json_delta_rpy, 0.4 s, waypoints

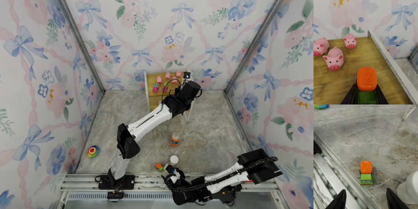R 36 20 65, 59 62 -51, 72 -69 1, 57. L 419 -84 362, 94 -18 -30, -17 -98 8, 25. Camera -126 75 878, 63 0 -78, 0 -100 0

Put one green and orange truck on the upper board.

{"right": {"position": {"x": 3.5, "y": -3.9, "z": 2.2}, "rotation": {"roll": 1.2, "pitch": -1.3, "yaw": -1.5}, "grip": 0.61}, "left": {"position": {"x": 8.0, "y": -3.6, "z": -2.4}, "rotation": {"roll": -1.1, "pitch": -0.8, "yaw": -1.2}, "grip": 0.00}}
